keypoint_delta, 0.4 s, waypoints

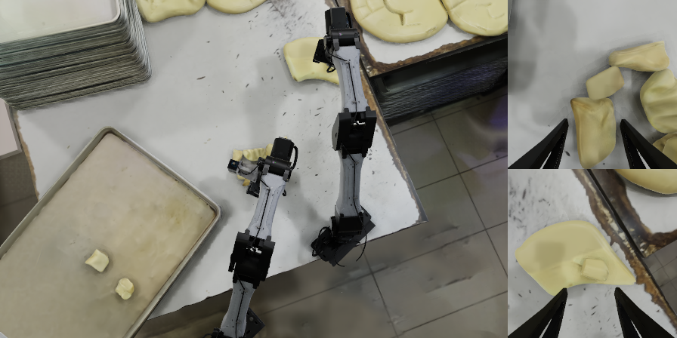R 244 1358 636, 8 97 23, 95 -1 -30, 67. L 11 1434 272, -29 95 8, 34 2 94, 71. Camera 1459, 0 98 21, 100 0 0

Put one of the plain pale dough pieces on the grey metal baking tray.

R500500500496500501504500499 L492507503502499506499500497
